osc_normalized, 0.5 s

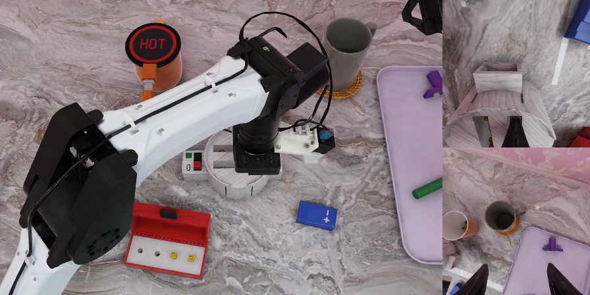R 438 -270 260, 52 18 -84, 33 -94 1, 64. L 299 -33 60, -1 2 -100, -100 -2 1, 0. Camera -5 1 723, 45 2 -89, 1 -100 -2

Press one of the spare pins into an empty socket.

[0.000, 0.000, 0.000, 0.000, 0.000, 0.000, -0.36, -0.019, 0.011, -0.069, 0.032, 0.034, 0.001, 1.00]
